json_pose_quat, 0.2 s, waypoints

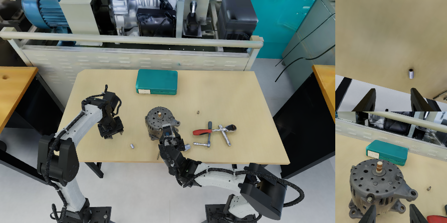R 306 -50 181, 97 11 -23, 15 -97 18, 41. L 339 201 97, 0 -9 -100, 41 -91 9, 43. Camera -99 -23 948, 56 -2 -83, -2 -100 1
{"right": {"position": [0.306, -0.050, 0.181], "rotation": [0.023, 0.774, 0.117, 0.621], "gripper": 0.041}, "left": {"position": [0.339, 0.201, 0.097], "rotation": [0.047, 0.977, 0.210, -0.009], "gripper": 0.043}}

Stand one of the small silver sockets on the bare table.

{"right": {"position": [0.321, -0.075, 0.213], "rotation": [0.027, 0.803, 0.092, 0.588], "gripper": 0.042}, "left": {"position": [0.336, 0.180, 0.093], "rotation": [0.023, 0.971, 0.239, -0.009], "gripper": 0.042}}
